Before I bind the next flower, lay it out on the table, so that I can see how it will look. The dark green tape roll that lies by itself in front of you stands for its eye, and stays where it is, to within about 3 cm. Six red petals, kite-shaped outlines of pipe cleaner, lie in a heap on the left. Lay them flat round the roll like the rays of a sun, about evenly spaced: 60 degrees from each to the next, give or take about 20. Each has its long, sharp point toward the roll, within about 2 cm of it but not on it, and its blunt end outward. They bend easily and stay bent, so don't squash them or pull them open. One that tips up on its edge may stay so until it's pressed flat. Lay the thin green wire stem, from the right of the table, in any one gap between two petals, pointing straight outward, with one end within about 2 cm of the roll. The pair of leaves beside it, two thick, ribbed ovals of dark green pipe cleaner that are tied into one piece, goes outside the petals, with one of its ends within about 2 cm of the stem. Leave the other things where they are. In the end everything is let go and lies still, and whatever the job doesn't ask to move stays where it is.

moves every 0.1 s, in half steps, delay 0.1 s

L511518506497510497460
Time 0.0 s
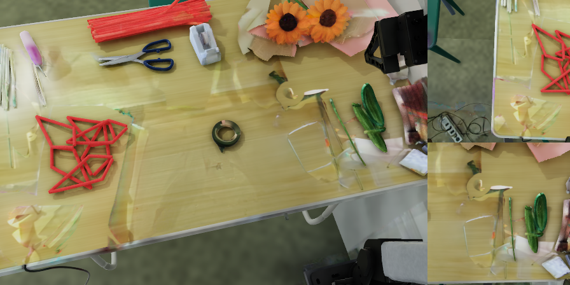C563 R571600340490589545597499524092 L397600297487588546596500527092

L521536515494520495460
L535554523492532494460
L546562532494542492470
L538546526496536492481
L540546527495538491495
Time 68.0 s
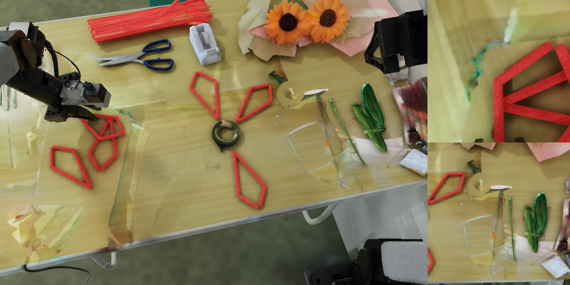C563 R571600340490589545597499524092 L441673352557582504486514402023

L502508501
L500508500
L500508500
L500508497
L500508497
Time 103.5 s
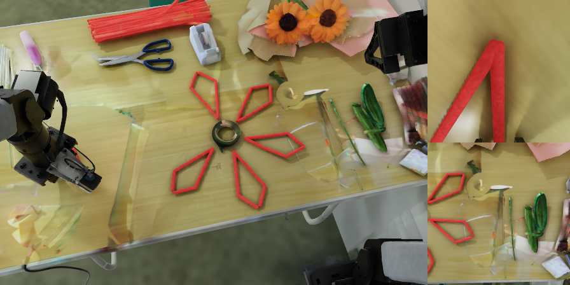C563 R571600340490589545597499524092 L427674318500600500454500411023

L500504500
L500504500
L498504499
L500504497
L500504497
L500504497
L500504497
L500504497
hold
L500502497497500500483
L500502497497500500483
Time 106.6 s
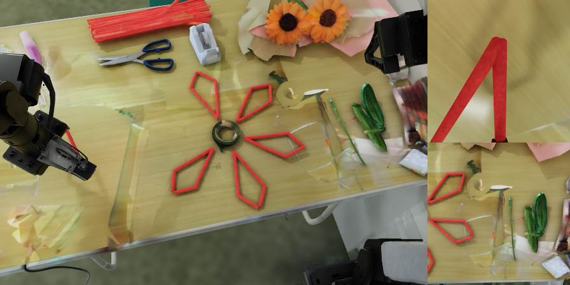C563 R571600340490589545597499524092 L427663322500599514454513412002

hold
hold
hold
L527490512500492497500
L553482523499484494500
L553480527501484496500
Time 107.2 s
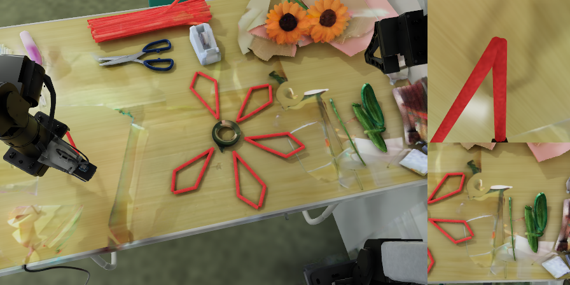C563 R571600340490589545597499524092 L428662322500599514455512411002

L559480535501478493500
L563488533495474493500
L574486539496472492500
L556492533498478493500
L556492530498474493500
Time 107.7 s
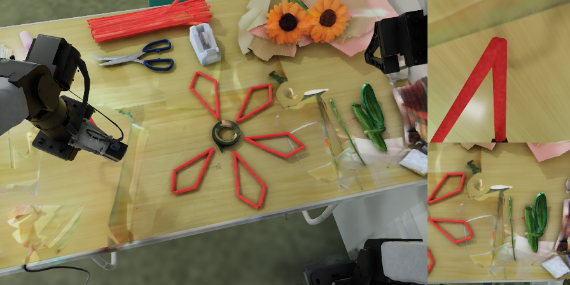C563 R571600340490589545597499524092 L442657327502599516464516408002

L563492533495472493500
L576490539496470492500
L585492541498468490500
L582494541496464489500
L572498538498466490500
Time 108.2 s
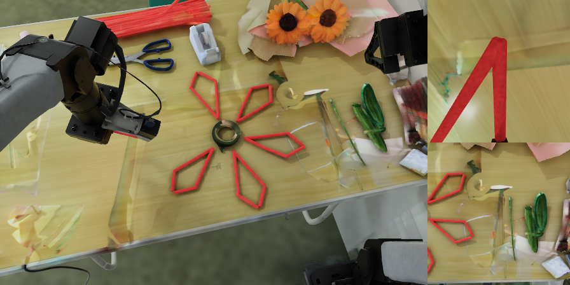C563 R571600340490589545597499524092 L455653333504599516478517404002

L573504537496464489500
L577506535496464489500
L567510532495468491500
L570512529495470491500
L572512533495470491500
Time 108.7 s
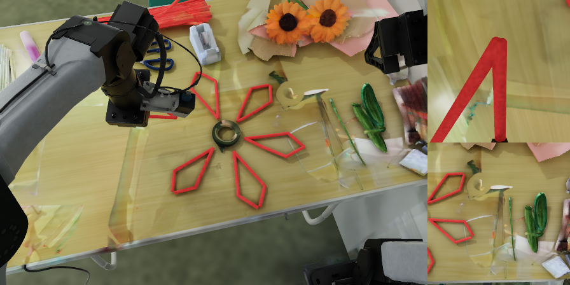C563 R571600340490589545597499524092 L470651340506598517496517402002

L573526531494470492500
L571540527492470494500
L548564514486478499500
L526582506482484503500
L512566502485490503500
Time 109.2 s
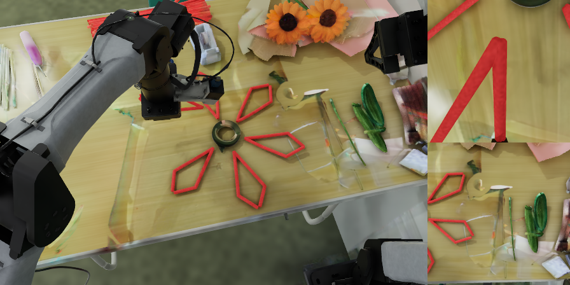C563 R571600340490589545597499524092 L482655344506599515510514402002

L507562498486494504500
L506554499489496504500
L506556499489496504500
L504558498486496504500
L504546498489498504500
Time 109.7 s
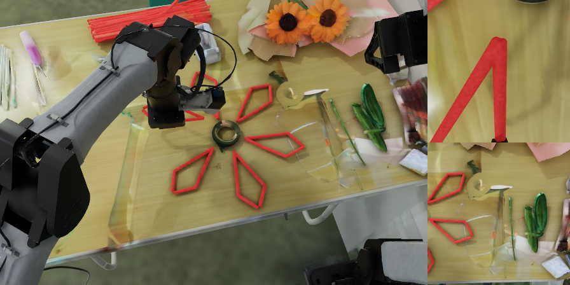C563 R571600340490589545597499524092 L482665344503600508512508401002

L507540498493498502500
L508534499493498502500
L508538494490498502500
L509542495490498502500
L511542493490498502500
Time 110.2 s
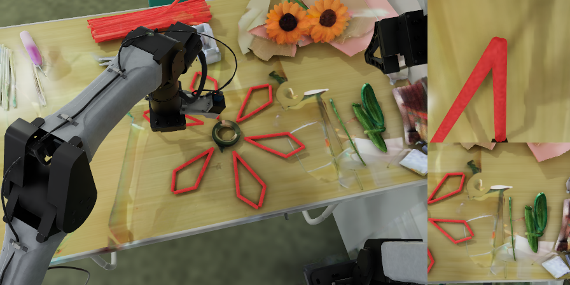C563 R571600340490589545597499524092 L482669343501600505513505401002

L512538495493498502500
L512534495494498501500
L509528495494498501500
L507528495493498502500
L505528494493498502500
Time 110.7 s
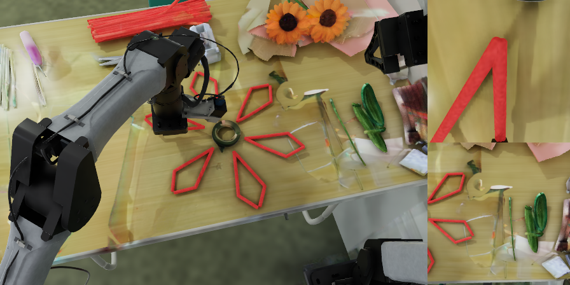C563 R571600340490589545597499524092 L482671343500600503513503401002

L507526498
L505524497
L505520497
L504512498
L503502500
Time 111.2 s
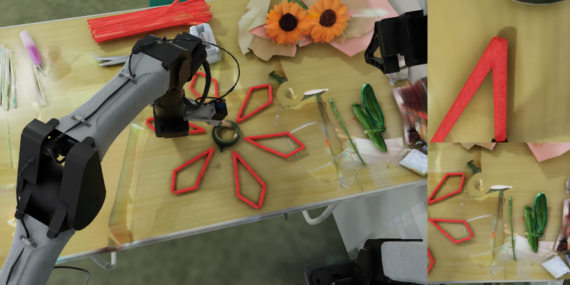C563 R571600340490589545597499524092 L483674342499600501513501401002

hold
hold
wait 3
L501502498498500499526
L501502498500500500526
L501502498500500500513
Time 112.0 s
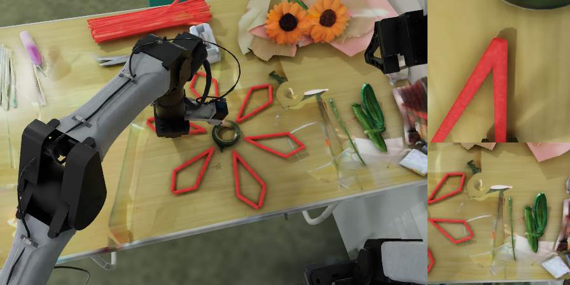C563 R571600340490589545597499524092 L483674342500600501514501401021

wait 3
L499482502504500498500
L502464504508500496500
L501436506512500495500
L502406510519500490500
L505406512519500490500
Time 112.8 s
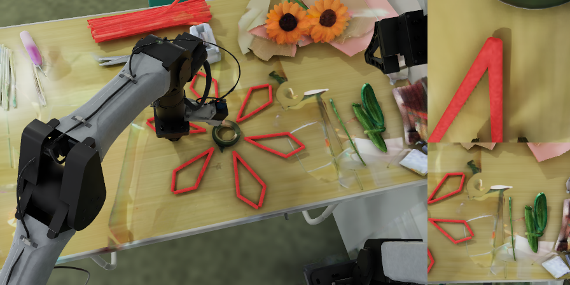C563 R571600340490589545597499524092 L483674342500600501514501401027

L507384516526500487500
L507376516527500486500
L506376515527500486500
L505378509525494485500
L505384504523488485500
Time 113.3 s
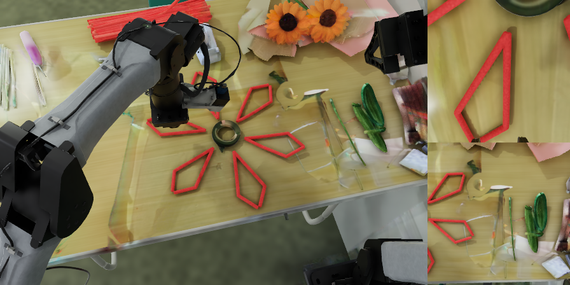C563 R571600340490589545597499524092 L484660343505599510514509401027

L504394495518474481500
L505400491513462477500
L504404485510454475500
L504406485510450472500
L504406483510448472500
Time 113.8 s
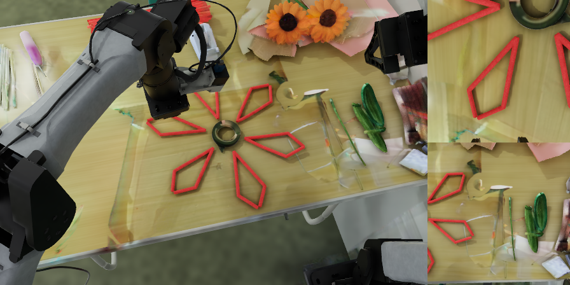C563 R571600340490589545597499524092 L485648342511598517533512406027

L504404480508446471500
L502404478507446472500
L502406478507446472500
L501408480507446472500
L499410479507444472500
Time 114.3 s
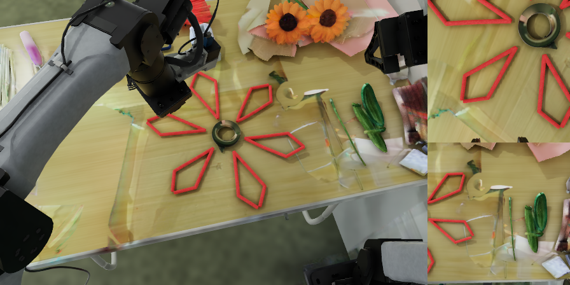C563 R571600340490589545597499524092 L486637338517596522562507422027

L499408479507444472500
L498408477509444474500
L498410477509444474500
L495410478509444474500
R504522508493500499460 L491412480509444474500
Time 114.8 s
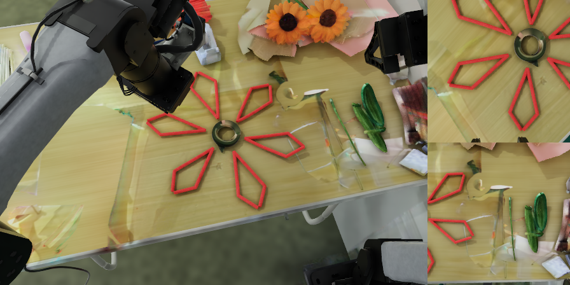C563 R571600340490589545597499524092 L488626334522593529585496447027

R507542516485498496460 L488412480509444474500
R513570526475498495460 L487418481509448476500
R516588531469496493468 L487422481509450479500
R519586531471496492480 L487430484508456484500
R521584528471496492495 L484430485510458485500
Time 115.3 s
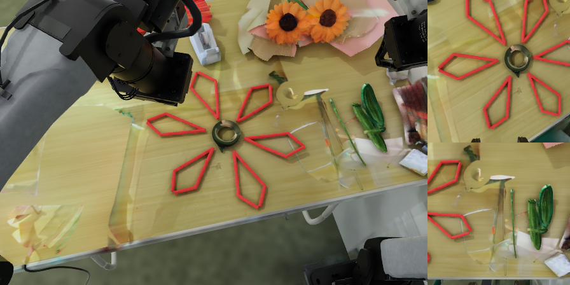C563 R571610344490594534597501525024 L489616330525590535595484474027

R523584529470496489500 L483424486510458485500
R524582527472496490500 L482414488514460483500
R524580527472496490500 L482408488517460483500
R524572522475498490500 L482412488517462483500
R520562519479498491500 L482416488515466484500
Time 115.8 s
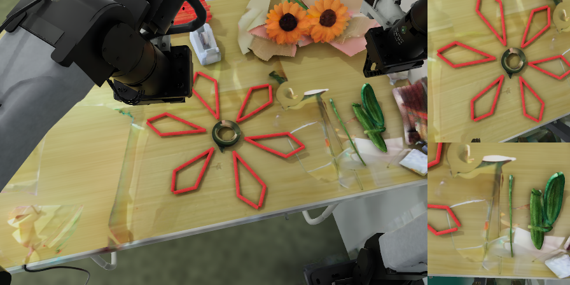C563 R574625349493599515596503527022 L490612328523590538597477497027

R520548516484498492500 L480422489514470486500
R515530513491498495500 L479432494516478490500
R515524513494498495500 L481434495516478490500
R514522514494498495500 L481434492515480491500
R514524514492498494500 L481430492516480490500
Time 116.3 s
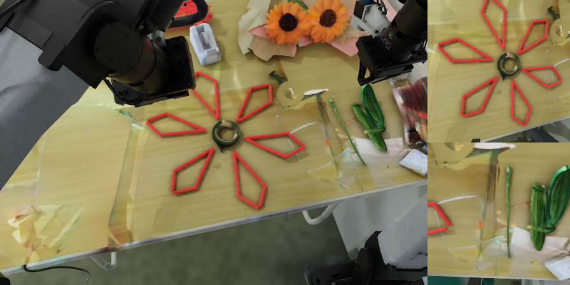C563 R575633351496600505596503528022 L490607326521588541595472510027

R516522515494498495500 L482434493516480490500
R515516517495498496500 L482440493515482491500
R515512517497498495500 L481438492515482491500
R515514517497498495500 L481436492515482491500
R513512513 L481442495515486494500
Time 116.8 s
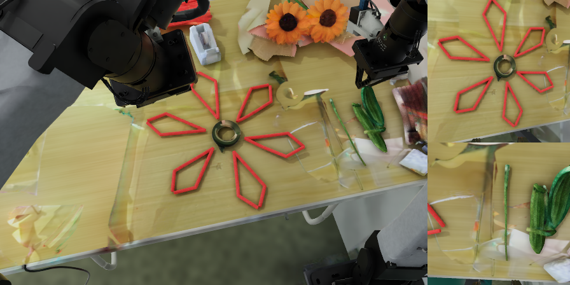C563 R576638352497600500596503528022 L490604325521587544593468519027

R511506512 L483446496514490496500
R510502510 L481454498514492499500
R510500510 L483460502514494499500
R510500510 L484466500513496500500
R510500510 L484466500511496499500
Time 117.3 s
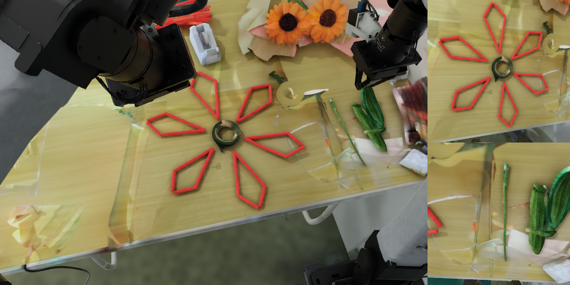C563 R576639353498600498596503529022 L490601325520587546592467522027

R509502508 L487466500511496499500
R506502505 L488468498510498498500
R503500503 L491474498507498498500
L496484499
hold
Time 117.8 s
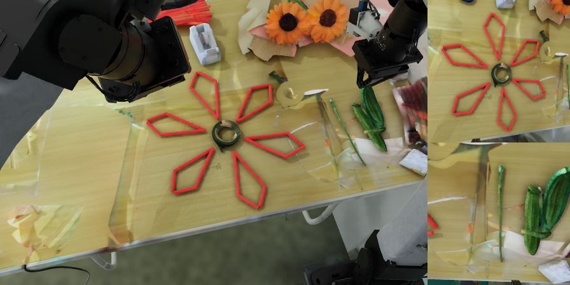C563 R578639354499600499596502529022 L488597325520584551591465522027

L500508500
L500508500
L500508500
L500508500
L502506501
L502506501
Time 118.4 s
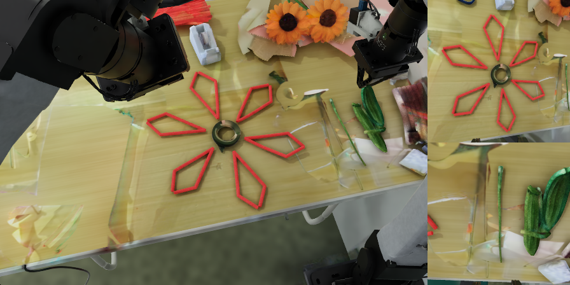C563 R578639354499600499596501529022 L488596325520584551591465522027

L503506500
L503506500
L502506501
R498520499 L502506501
R500540497 L502506501
R500570484 L502506501
R498588470490502500500 L502506501
R498584467492502501500 L502506501
R498582467492500501500 L503506500
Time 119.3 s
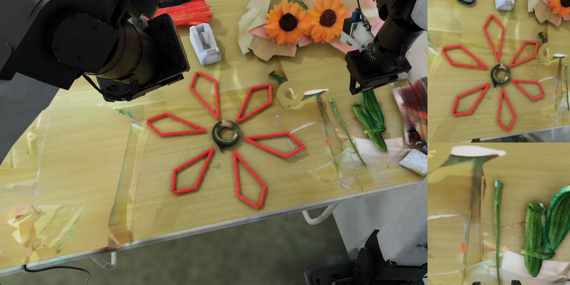C563 R578649356499600502596500529022 L488596325520584551591465522027

R498582470492500501500 L503506500
R498582470492500501500 L502506501
R498564470492502501500 L502506501
R497560472489500501500 L502504501
R498554480489500501500 L502504501
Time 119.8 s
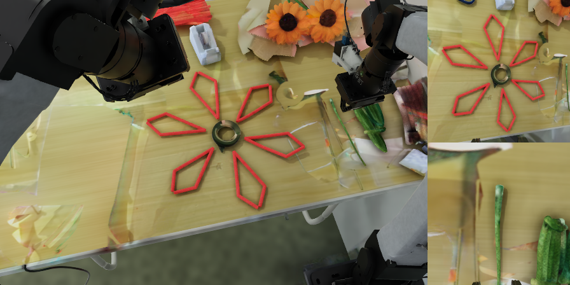C563 R578663355499600503596500529022 L488596325520584551591465522027

R498556483489500501500 L502504501
R498552480489500501500 L502504501
R499542476490500500500 L502504501
R498534477492500501500
R498532480492500501500
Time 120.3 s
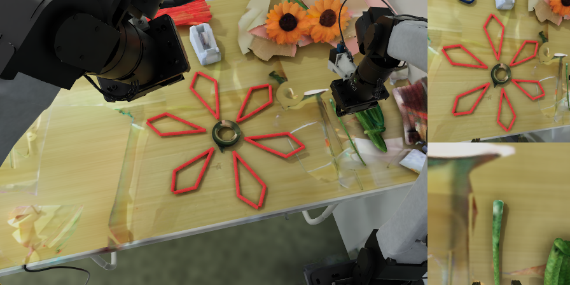C563 R578669356499600502596500529022 L488597325520584550591465522027

R498534483492500501500
R498534483490500500500
R498534483490500500500
R498530483492500501500
R498522483492500501500
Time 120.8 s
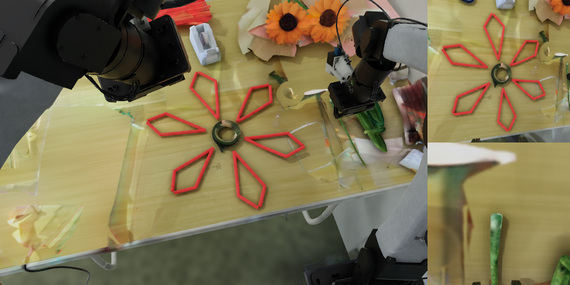C563 R578673357499600502596501529022 L488597325520584550591465522027

R498516480492500501500
R498514480494500501500
R498512483494500501500
R498512480494500501500
R497512482494500501500
R499510486
